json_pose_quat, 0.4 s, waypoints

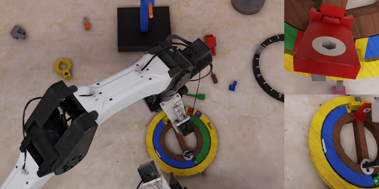R 108 -57 67, 76 1 -65, 30 -90 33, 31. L 320 -46 33, 14 6 -99, -51 86 -1, 25. Camera -6 -1 845, 39 0 -92, 0 -100 0
{"right": {"position": [0.108, -0.057, 0.067], "rotation": [0.090, 0.885, 0.210, 0.406], "gripper": 0.031}, "left": {"position": [0.320, -0.046, 0.033], "rotation": [0.075, -0.264, 0.961, 0.013], "gripper": 0.025}}

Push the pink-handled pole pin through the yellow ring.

{"right": {"rotation": [0.090, 0.885, 0.209, 0.406]}, "left": {"position": [0.321, -0.040, 0.016], "rotation": [0.074, -0.264, 0.962, 0.020], "gripper": 0.026}}
